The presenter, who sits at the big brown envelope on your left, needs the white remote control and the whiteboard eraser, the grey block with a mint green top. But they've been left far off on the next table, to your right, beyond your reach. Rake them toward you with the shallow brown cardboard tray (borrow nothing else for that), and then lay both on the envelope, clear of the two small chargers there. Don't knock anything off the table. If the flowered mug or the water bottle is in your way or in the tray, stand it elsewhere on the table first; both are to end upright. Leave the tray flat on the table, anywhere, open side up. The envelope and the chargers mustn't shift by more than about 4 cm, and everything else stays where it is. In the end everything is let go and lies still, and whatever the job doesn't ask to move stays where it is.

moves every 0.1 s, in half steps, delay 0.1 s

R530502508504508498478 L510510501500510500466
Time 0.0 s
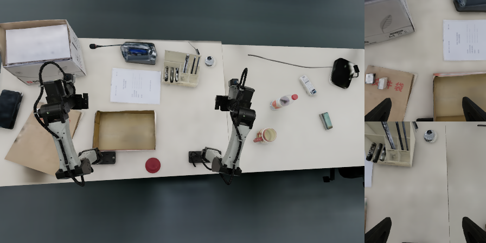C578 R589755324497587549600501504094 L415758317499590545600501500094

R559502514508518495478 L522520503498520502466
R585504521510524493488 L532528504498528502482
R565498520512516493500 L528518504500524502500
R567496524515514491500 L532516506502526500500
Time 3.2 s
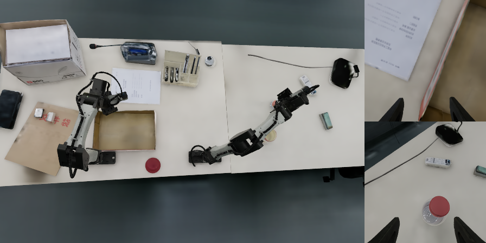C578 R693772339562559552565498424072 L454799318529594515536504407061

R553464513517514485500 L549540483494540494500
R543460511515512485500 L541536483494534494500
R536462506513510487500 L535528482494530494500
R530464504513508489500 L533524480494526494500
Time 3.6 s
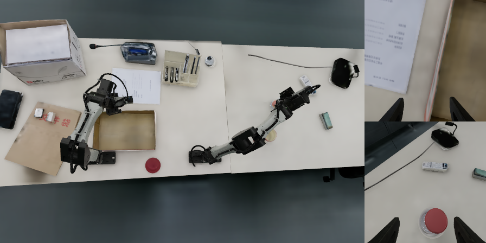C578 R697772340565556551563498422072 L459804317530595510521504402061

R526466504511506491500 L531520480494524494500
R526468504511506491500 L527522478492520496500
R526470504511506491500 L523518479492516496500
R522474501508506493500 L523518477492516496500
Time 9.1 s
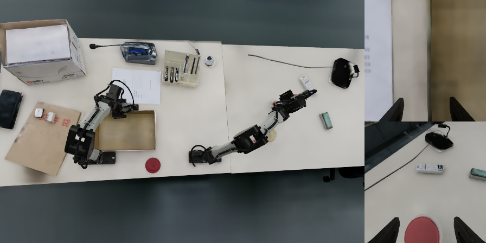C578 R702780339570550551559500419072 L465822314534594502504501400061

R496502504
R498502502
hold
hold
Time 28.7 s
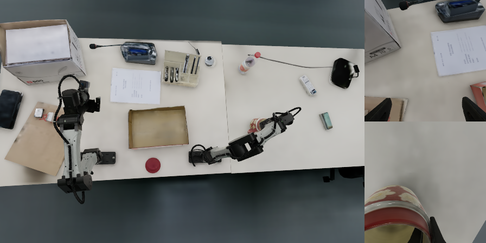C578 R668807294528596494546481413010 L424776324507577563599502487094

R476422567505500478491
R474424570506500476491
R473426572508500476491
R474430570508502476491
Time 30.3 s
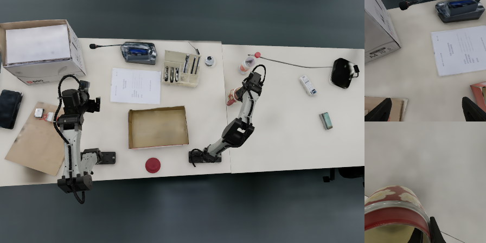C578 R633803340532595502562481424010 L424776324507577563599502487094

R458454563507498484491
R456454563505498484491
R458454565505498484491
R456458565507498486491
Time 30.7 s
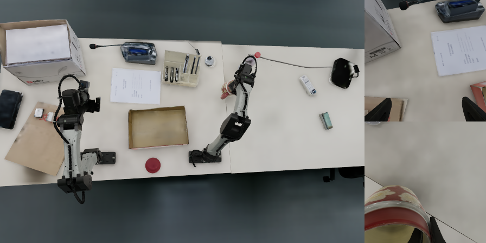C578 R623803350532595504566481427010 L424776324507577563599502487094

R454462561507498486491
R454464557505496486491
R452472557505496486491
R452478557507496486491
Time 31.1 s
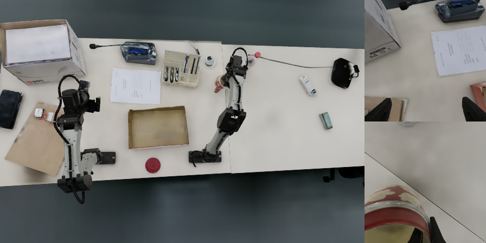C578 R613804360532595506569481431010 L424776324507577563599502487094

R455482553507496486491
R476476537507500486491
R490482527509502485491
R503488520509504485491
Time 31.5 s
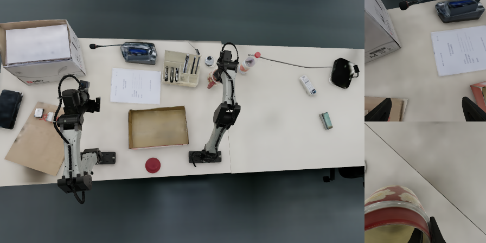C578 R605808366531595506572481433010 L424776324507577563599502487094

R505494522509504485491
R505504518507502486491
R505508518509502487491
R509504517509502487491
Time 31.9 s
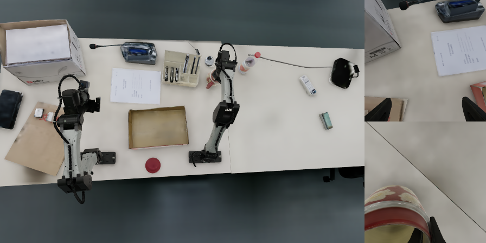C578 R604812366532595504572479433010 L424776324507577563599502487094

R511496519511502487491
R511490523513502487491
R511486521513502487491
R511486521513502487491
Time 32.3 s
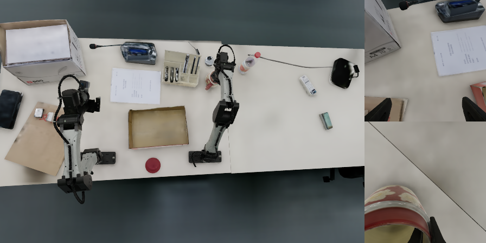C578 R604815366532595504572479433010 L424776324507577563599502487094

R511488521511502487491
R511488519513502487491
R511488519513502487491
R511488519513502487491
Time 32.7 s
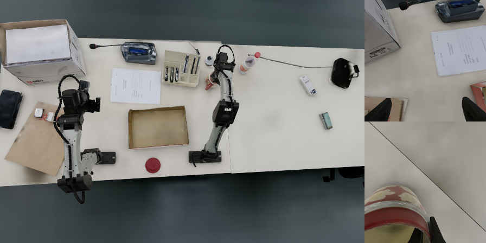C578 R604815366533594504572478434010 L424776324507577563599502487094

R511488521511502489491
R513488521511502489491
R513488521511502489491
R511488519511502491491
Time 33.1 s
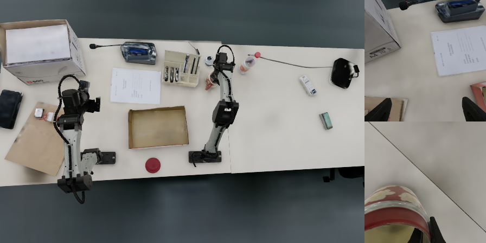C578 R604815366534594506571478433010 L424776324507577563599502487094

R509490513508502493491
R505490508504502494491
R504490504
R502492500
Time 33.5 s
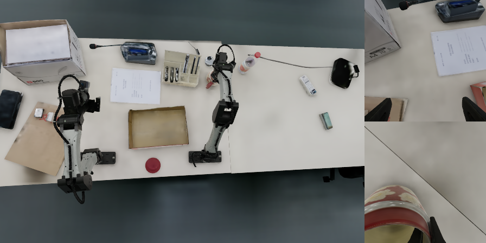C578 R605815368537592509570478432010 L424776324507577563599502487094

R498492498
R498494498
R498494498
R498494498
R498494498
R498494498
R498494500
R498494502
R500494502
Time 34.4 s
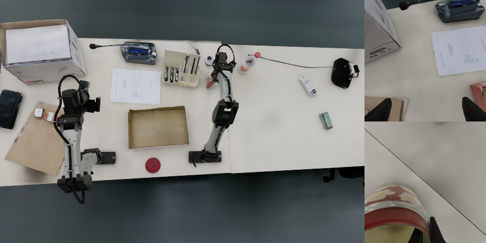C578 R605814369538592509570478432010 L424776324507577563599502487094

R500496500
hold
hold
hold
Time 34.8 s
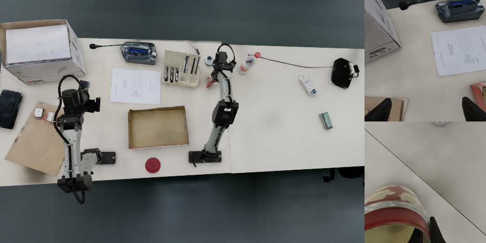C578 R605814369538592509570478432010 L424776324507577563599502487094

hold
hold
hold
R500500500500500500535
R500500500500500500535
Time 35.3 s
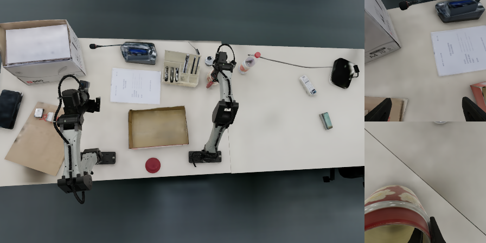C578 R605814369538592509570478432019 L424776324507577563599502487094

R500500500500500500524
R500504496
R500504496
R500504496
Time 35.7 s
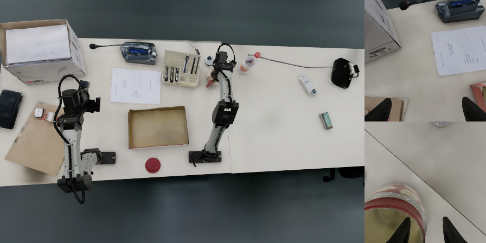C578 R605813369538592510570479431043 L424776324507577563599502487094

R495458490498500504500
R489410485498502506500
R466392468499508514500
R443400444496514524500
R421444417490516533513
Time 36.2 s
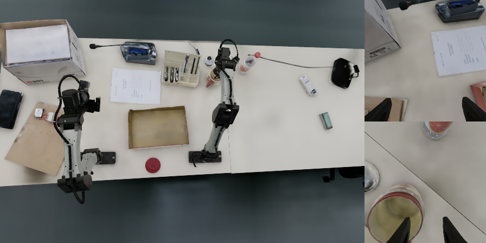C578 R603800369536592511568482429043 L424776324507577563599502487094

R411462414489518539513
R415470422493520540507
R413486422491524542500
R409500424489526543500
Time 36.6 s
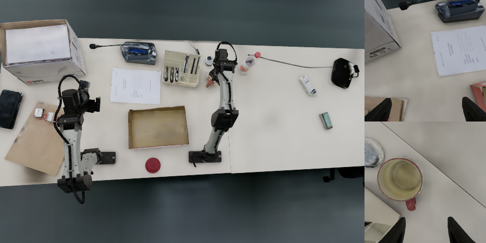C578 R592794359523597507564490424056 L424776324507577563599502487094

R416504433489522541500
R414504436491524542500
R412502436491524544500
R406504436491526546500
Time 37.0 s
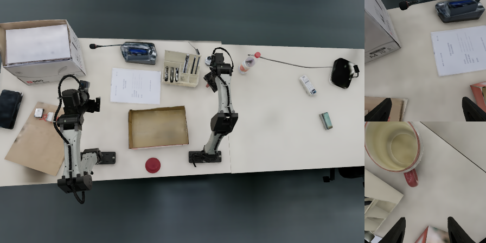C578 R582796350509600500557495418056 L424776324507577563599502487094

R401504442493528548500
R401504450493528548500
R403504456495530548500
R402506460495530550500
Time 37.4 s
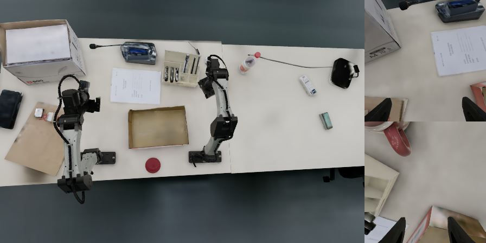C578 R569798341491599494547499412056 L424776324507577563599502487094

R400506460495528550500
R400506462495528550500
R398506464495528550500
R398510465493528550500
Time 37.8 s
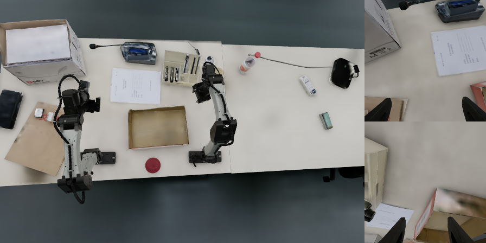C578 R557802333473596492535502406056 L424776324507577563599502487094

R402512470493528550500
R423504481495522542500
R431502486498518538500
R437500488500516536500
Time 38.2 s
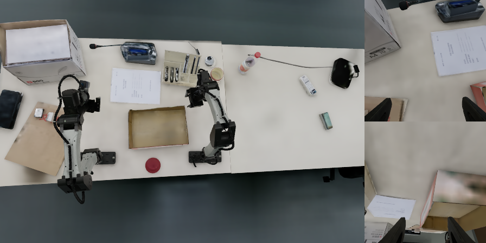C578 R547806329459591492524502403056 L424776324507577563599502487094

R439502482498514536500
R443500482498512534500
R449496489498510530500
R454492491498508528500
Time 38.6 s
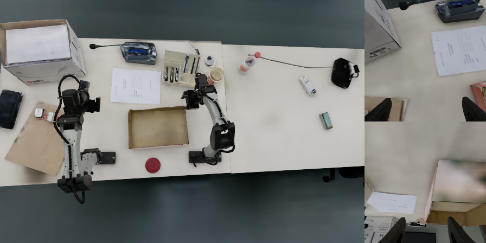C578 R542809326451587493518502402056 L424776324507577563599502487094

R460490491500506524500
R465490490498506524500
R467492486499504522500
R467492486498504524500
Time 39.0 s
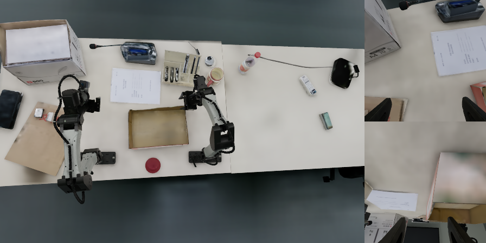C578 R539810326447585494515502401056 L424776324507577563599502487094

R467492484499504522500
R471488488499502520500
R475484490501502518500
R478484493501500518500
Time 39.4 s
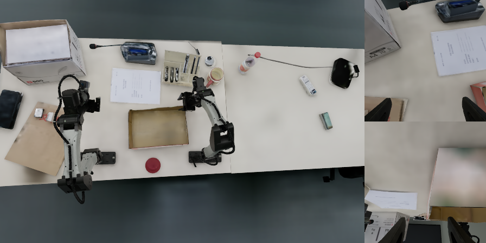C578 R537811325444583494513502401056 L424776324507577563599502487094

R481484491499500516500
R481486489499498516500
R483486489499498516500
R485488489499498514500
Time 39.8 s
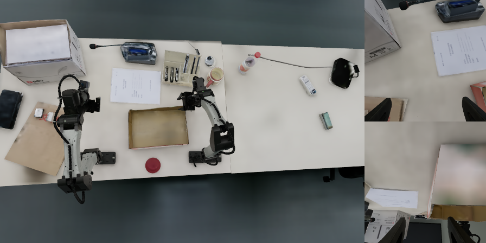C578 R536810325442581495512502401056 L424776324507577563599502487094

R488490493499500510500
R492492497500500506500
R496496500
hold
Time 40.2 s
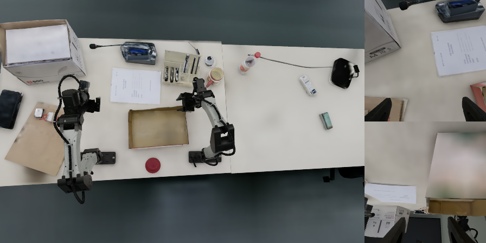C578 R535809324439579494512502401056 L424776324507577563599502487094

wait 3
R500510500
R500518500496500498500
R502538500492500497500
R502558498488500497500
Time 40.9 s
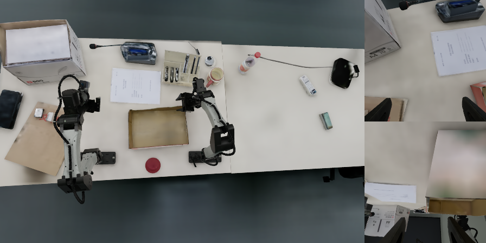C578 R534809324438579494513503401056 L424776324507577563599502487094

R502580498482500497500
R502592496478500497500
R504576498482500497500
R504556498488500499500
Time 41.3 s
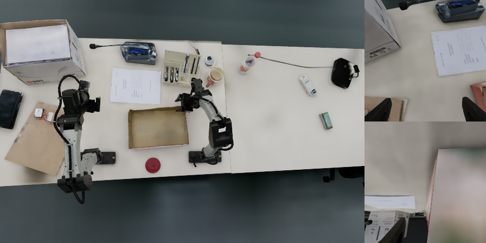C578 R534819324439578489513495401056 L424776324507577563599502487094

R504536498492500499460
R508534499494500496460
R510536497494500494463
R512536497494500494483
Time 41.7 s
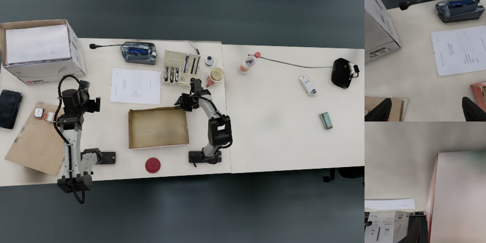C578 R533819323437577488513495401006 L424776324507577563599502487094

R514536497495500492495
R514536497493500492495
R514536495493500492495
R516490497495500492495
R520446497497500490495
R532408504503502486495
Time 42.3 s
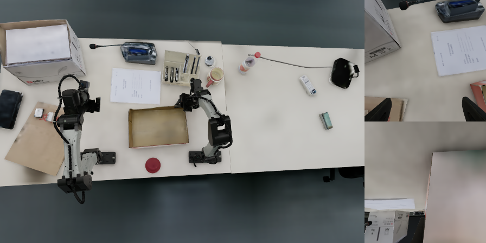C578 R533818323438577487513493401005 L424776324507577563599502487094

R540376509511502485496
R554356505519504483496
R568358500521508479496
R578368497524510475496
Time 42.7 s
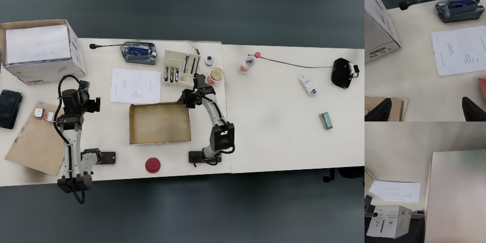C578 R538799328442582498510505401005 L424776324507577563599502487094

R580374495524510471496
R582374495528508470496
R584374495530508468496
R587376493532510468496
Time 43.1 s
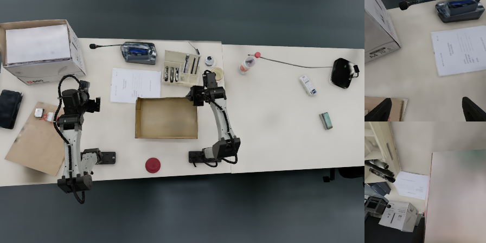C578 R547780331452586515506521402005 L424776324507577563599502487094

R589376492534510466496
R593376488536512464496
R597374486539512460496
R601378482539512458496
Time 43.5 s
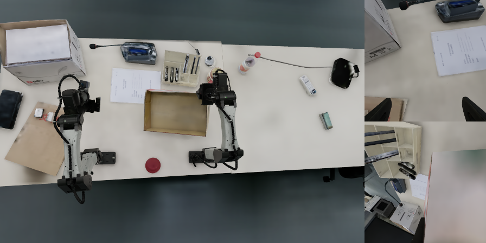C578 R558762332465587534505538408005 L424776324507577563599502487094

R604382478539512454496
R608394477537512452496
R610400475537514448496
R608410475533512448496
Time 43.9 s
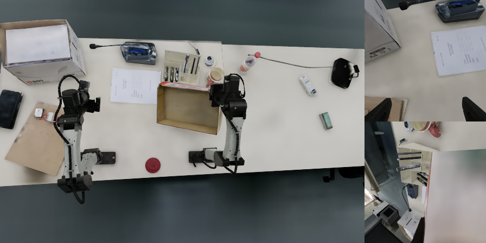C578 R571746331482584551508553416005 L424776324507577563599502487094

R604418476531512448496
R601424480527512448496
R603426480526512444496
R607428485526512440496
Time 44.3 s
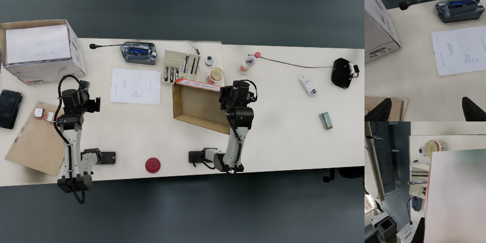C578 R583738329501579561516560422005 L424776324507577563599502487094

R611428487524512435496
R613430493524512431496
R612432505523514429496
R609442517521514427496
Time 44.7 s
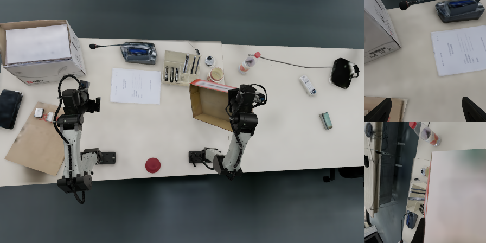C578 R596733326522573565529558424005 L424776324507577563599502487094

R609446523519516427496
R608452529517518427496
R608450529517520427496
R604452531519522425496
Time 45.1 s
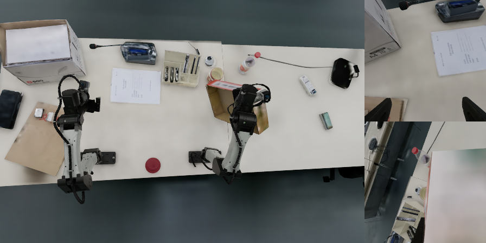C578 R608735330542565563542548423005 L424776324507577563599502487094

R600454532519524425496
R596458532519524425496
R592458532519526425496
R586460530521528427496
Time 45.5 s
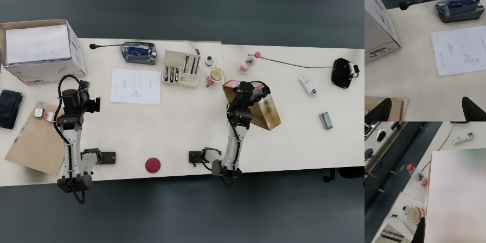C578 R618742337560552560551533421005 L424776324507577563599502487094

R583458525521530429496
R575454521522530431496
R567450514524530435496
R561452510524532439496
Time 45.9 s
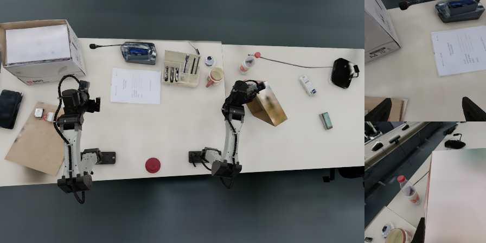C578 R625750342575535557554517418005 L424776324507577563599502487094

R554452507521532445496
R544448503521528457496
R538452500518526461496
R534456496516524465496
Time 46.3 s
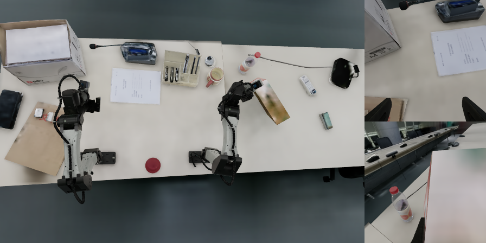C578 R630751345583518553552510415005 L424776324507577563599502487094

R532464494514524467496
R527466492512522475496
R527464490511520477496
R525464488513520479496
